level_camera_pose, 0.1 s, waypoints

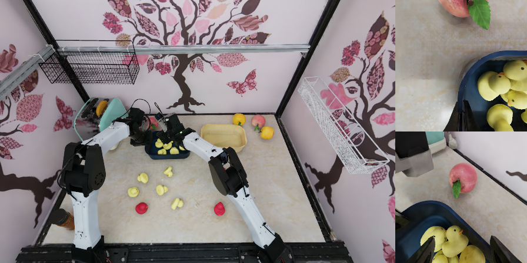R -174 705 603, -50 60 62, 70 -14 70, 70. L -268 745 561, 10 93 34, 99 -12 4, 6. Camera 796, 0 76 65, 100 0 0
R457676401450560562570486570070 L433686390510593534599488504006

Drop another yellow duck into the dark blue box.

R461671385451566557566485574071 L433686390509593535599489504000
